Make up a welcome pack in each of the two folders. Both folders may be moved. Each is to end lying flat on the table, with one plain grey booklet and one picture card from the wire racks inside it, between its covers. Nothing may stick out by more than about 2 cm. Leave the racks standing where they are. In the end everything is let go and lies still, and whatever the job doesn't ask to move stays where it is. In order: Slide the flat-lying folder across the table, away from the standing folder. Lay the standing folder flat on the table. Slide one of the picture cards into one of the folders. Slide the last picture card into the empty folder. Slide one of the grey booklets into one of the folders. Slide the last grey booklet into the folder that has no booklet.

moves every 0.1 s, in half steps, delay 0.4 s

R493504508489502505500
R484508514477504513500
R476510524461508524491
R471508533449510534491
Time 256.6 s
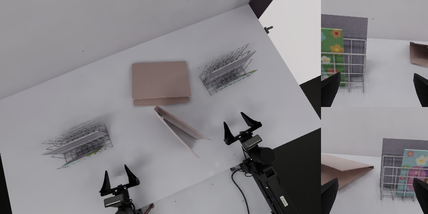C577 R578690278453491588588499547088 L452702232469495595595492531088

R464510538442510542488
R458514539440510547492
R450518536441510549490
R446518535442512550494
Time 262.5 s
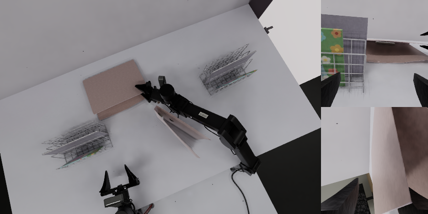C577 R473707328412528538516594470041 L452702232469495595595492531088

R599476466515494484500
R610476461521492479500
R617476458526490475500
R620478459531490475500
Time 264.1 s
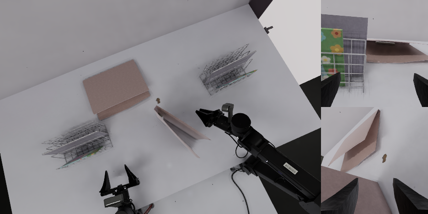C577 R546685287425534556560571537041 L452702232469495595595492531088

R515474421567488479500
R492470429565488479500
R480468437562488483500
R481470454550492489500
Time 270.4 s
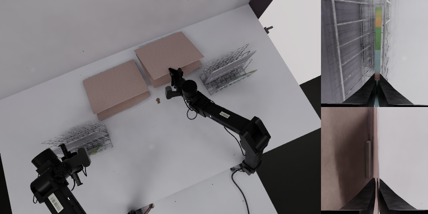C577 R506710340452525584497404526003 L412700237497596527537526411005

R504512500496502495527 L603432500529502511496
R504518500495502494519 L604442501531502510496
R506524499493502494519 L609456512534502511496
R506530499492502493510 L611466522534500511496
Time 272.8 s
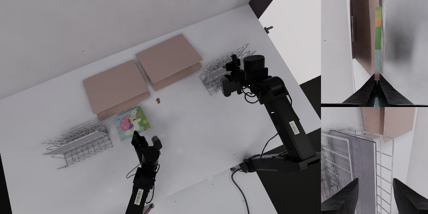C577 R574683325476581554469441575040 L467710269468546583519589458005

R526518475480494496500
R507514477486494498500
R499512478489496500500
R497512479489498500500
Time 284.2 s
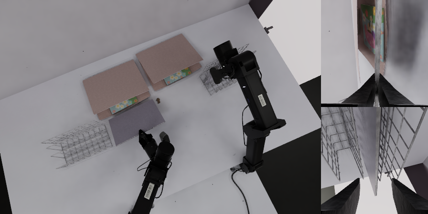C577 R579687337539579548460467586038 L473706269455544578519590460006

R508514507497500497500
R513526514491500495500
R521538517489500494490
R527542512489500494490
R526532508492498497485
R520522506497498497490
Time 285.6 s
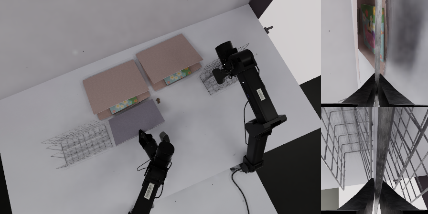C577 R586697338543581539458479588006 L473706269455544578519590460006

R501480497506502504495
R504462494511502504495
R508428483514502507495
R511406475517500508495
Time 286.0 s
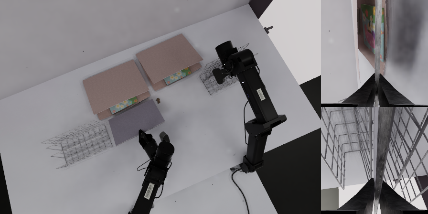C577 R586697338543581539458479588006 L473706269455544578519590460006

R510396465519500509495
R512398457519500507495
R495410436518498510495
R481418419519494509495
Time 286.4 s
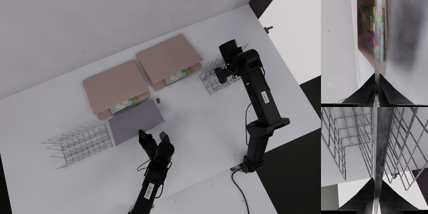C577 R587689337541580545459472587006 L473706269455544578519590460006

R456432408525490513495
R439444409529488515495
R414464422535488519495
R399478436539488522495
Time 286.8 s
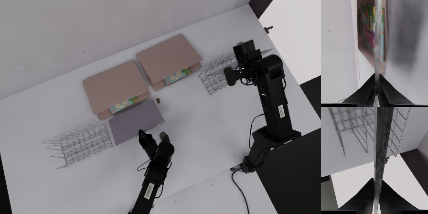C577 R586668326533575557461456581006 L473706269455544578519590460006

R386494452540488526495
R382502463542488529495
R388520470540492530495
R392534474537498529495
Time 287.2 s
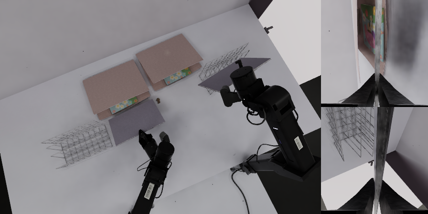C577 R570662309518565574458437566006 L473706269455544578519590460006

R410562481531506525495
R426580487525512522495
R452598495518520516495
R467604500515524513495
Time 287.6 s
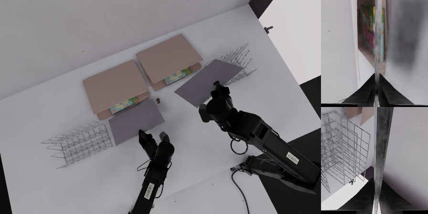C577 R547669302501549587464419546006 L473706269455544578519590460006

R478604501513524509495
R481600502510524508495
R486574502510520508495
R492552501510516507495
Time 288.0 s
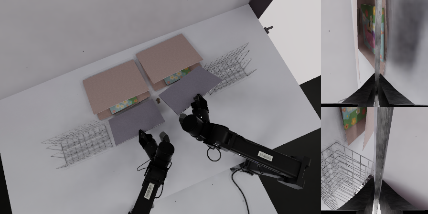C577 R535690300505541591473413541006 L473706269455544578519590460006

R499516503509510505495
R503498503508506503495
R504488505507504501495
R505488502507504501495
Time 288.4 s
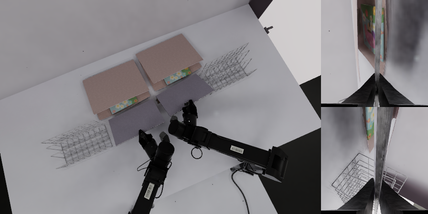C577 R531708300513539591480411541006 L473706269455544578519590460006

R505490502504504500495
R505490502504504500495
R503492503
R503494501
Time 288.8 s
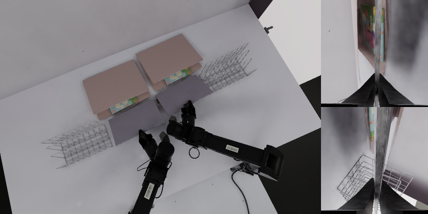C577 R530709300514539591482411541006 L473706269455544578519590460006

hold
hold
hold
hold
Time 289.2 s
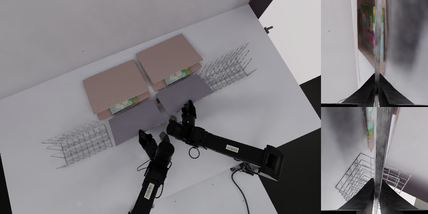C577 R531708301515537592482410539006 L473706269455544578519590460006

R488506521503500501495 L489504520503500501495
R478512543505500502495 L479510540506500504495
R463520569509500505495 L470518569511500504495
R454522582511498504495 L468522585513504505495
R448524589511496506495 L467522592513506505495
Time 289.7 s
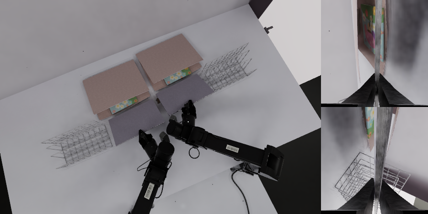C577 R530708302515536592483409539006 L473706270455544578519590461006

R448524589510496507495 L465514593516504506495
R456524583507496506506 L467512583515504504507
R468522576504494505500 L468514574511506504500
R480522568503494503508 L467514563508506503500
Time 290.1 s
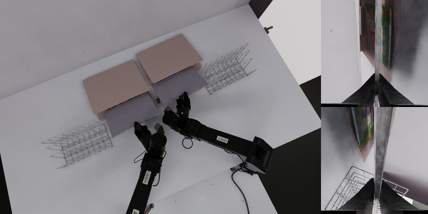C577 R524712317516530594485407533006 L465712284452538579516593466006

R487520563 L468514556505504502500
R489522544495494498514 L474516545500504500514
R490524526486494493500 L482518537497506497500
R491528509478494490500 L494524520488506492500
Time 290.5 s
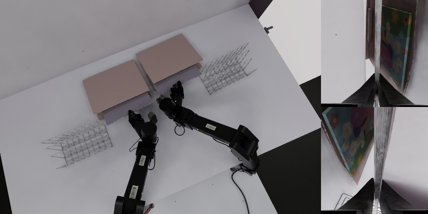C577 R519716332516527595488405529006 L457715297451531582514595472006

R493536499475494487495 L505532506478506490494
R496540495473496488500 L508536503475504487500
R496540495473496488500 L506536504475504487500
R495540498473496488506 L500536511477504488505
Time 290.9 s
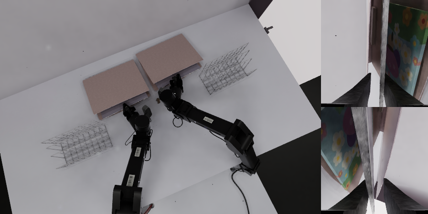C577 R518718338516531594485407533019 L451717304451533581515595471019

R494540501473496488506 L496534515480504489505
R490536511476496491505 L494528520485504491500
R487530519482496495500 L495522524489504494500
R491526509485496496510 L504520505489504494513
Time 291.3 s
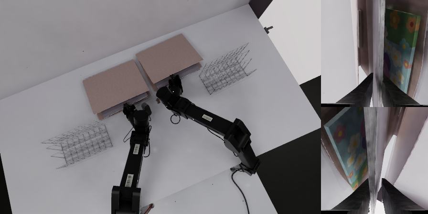C577 R518721337519542589479413545016 L452720304454546576520589459015

R498524495484496494509 L517518484486504493513
R512518468481496491515 L530508456484504490515
R522512446478496490511 L540498438484504490509
R532486424485496496516 L546480422490504493513
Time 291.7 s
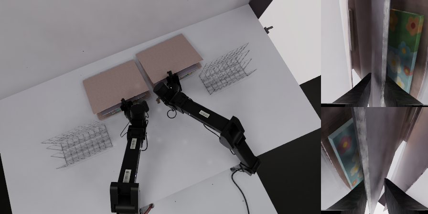C577 R517724340521549585476419553024 L449723307456552573523585453023

R536464414495496502511 L546470413497502499509
R537448411505496506514 L546454411505502502513
R536444416510498508510 L543448415511502504509
R527456433510500508510 L534458434508500503510
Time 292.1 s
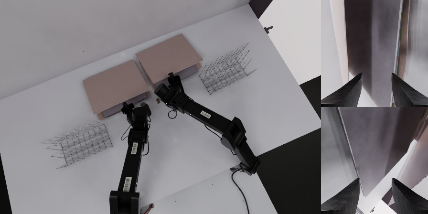C577 R523723331523554581471425559043 L455720297459559570526581447042

R521466449508500507506 L525472449505500502506
R512492473 L514494472
R504504489 L507508486
R498512496 L505514496
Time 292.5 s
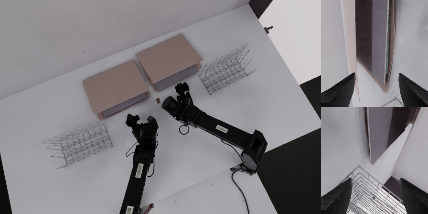C577 R530710316520549585474419553059 L463708282457552574523586454057

R497512497495498498500 L505512498
R497512499495498498500 L505512498
R497512499495498498500 L505512498
R497512497 L504510498
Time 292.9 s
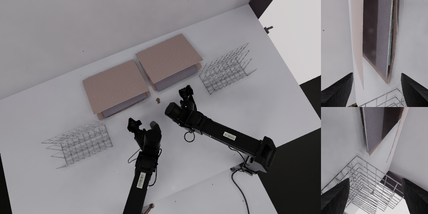C577 R531707313520547586476418551061 L464706279456550575523587455059

R499508498 L504508498
R499504498 L502506499
hold
hold
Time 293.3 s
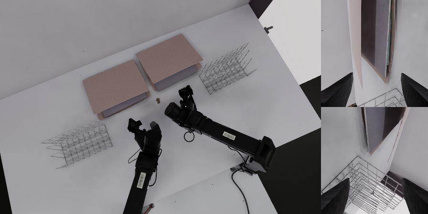C577 R531708313520548585475418552061 L464706278457551574523586455059

hold
hold
hold
hold
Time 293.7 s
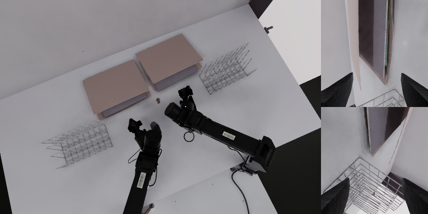C577 R531709312519549585475419553061 L465707278457551574523586454059

hold
hold
hold
hold
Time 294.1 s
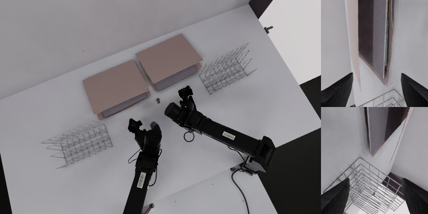C577 R531709312519549585475419553061 L465707278457552574523586454059

hold
hold
hold
hold
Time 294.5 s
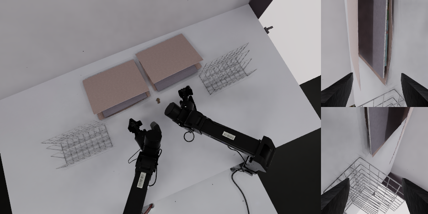C577 R531709312519549585475419553061 L465707278457552574523586454059

done
